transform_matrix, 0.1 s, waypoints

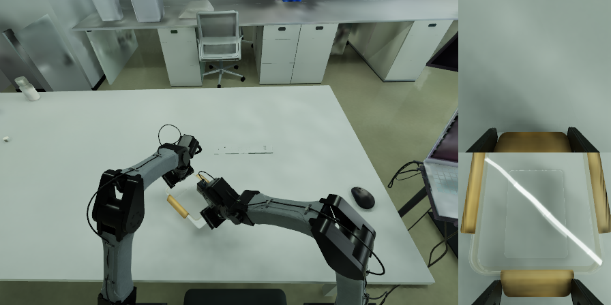R 302 75 94, 43 42 -80, 71 -71 1, 64. L 461 234 79, 34 34 -88, 70 -71 0, 64. Camera -106 -6 817, 69 2 -72, 1 -100 -3
right matrix: 0.561 0.706 0.432 0.302 0.566 -0.708 0.423 0.075 0.604 0.007 -0.797 0.094; gripper: 0.064
left matrix: 0.623 0.704 0.342 0.461 0.618 -0.710 0.337 0.234 0.480 0.001 -0.877 0.079; gripper: 0.064

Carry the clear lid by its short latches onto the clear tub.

right matrix: 0.561 0.710 0.425 0.300 0.567 -0.704 0.427 0.073 0.603 0.002 -0.798 0.087; gripper: 0.059
left matrix: 0.620 0.708 0.339 0.459 0.617 -0.707 0.347 0.232 0.485 -0.006 -0.874 0.077; gripper: 0.059
